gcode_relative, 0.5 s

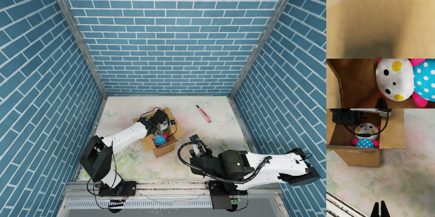R 116 -83 249, 65 34 -68, 47 -88 1, 0. L 321 84 147, 54 -13 -83, -82 -30 -49, 0. Camera -131 62 880, 64 -1 -77, -1 -100 1

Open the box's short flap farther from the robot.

T2 G91 G1 X17.4 Y6.2 Z-13.0 A0.2 B-0.1 C-0.6 S0.0
